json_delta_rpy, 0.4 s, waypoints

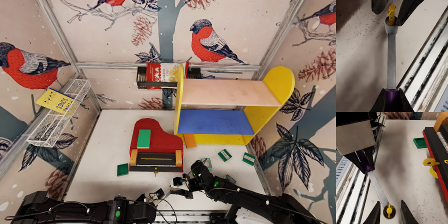R 121 -18 107, -7 86 -51, 100 7 -1, 28. L 61 70 84, 32 -48 -82, -82 -57 1, 18. Camera -50 21 875, 67 -1 -75, 0 -100 2

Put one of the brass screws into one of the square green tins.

{"right": {"position": {"x": -0.3, "y": 0.2, "z": 1.1}, "grip": 0.00}, "left": {"position": {"x": 0.3, "y": 1.2, "z": -1.1}, "rotation": {"roll": 0.3, "pitch": -0.1, "yaw": 0.0}, "grip": 0.00}}
